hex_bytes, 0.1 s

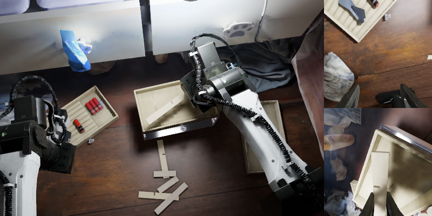R 78 792 321, -25 92 31, 56 40 -73, 18. L -260 787 127, 0 100 -1, 99 0 -12, 60. Camera 967, 0 95 32, 100 0 0

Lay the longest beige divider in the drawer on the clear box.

80F8138337E1800800E0B8008008008008008005BB
